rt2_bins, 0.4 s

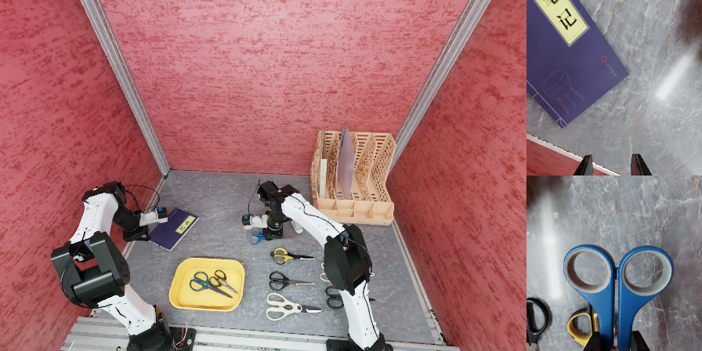R 331 -10 96, -5 21 -98, 100 0 -5, 20. L 285 435 129, 7 -15 -99, -86 -51 1, 29. Camera -86 -17 862, 69 5 -72, 7 -100 0

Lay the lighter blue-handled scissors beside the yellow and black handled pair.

0 148 105 94 126 131 123 255 128 128 128 128 128 128 173
